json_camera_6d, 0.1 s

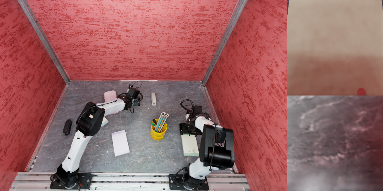R 290 237 925, 1 46 89, 100 2 -2, 88. L -92 34 1070, 0 -9 100, 100 3 0, 86. Camera 882, 1 -63 -78
{"right": {"position": [0.290, 0.237, 0.925], "rotation": [0.024, -0.887, 0.462, 1.000, 0.017, -0.020], "gripper": 0.088}, "left": {"position": [-0.092, 0.034, 1.070], "rotation": [0.026, -0.996, -0.087, 1.000, 0.026, 0.001], "gripper": 0.086}}

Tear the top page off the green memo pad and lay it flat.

{"right": {"position": [0.287, 0.227, 0.926], "rotation": [0.015, -0.900, 0.436, 1.000, 0.021, 0.009], "gripper": 0.046}, "left": {"position": [-0.094, 0.036, 1.079], "rotation": [0.023, -0.996, -0.085, 1.000, 0.022, 0.016], "gripper": 0.082}}
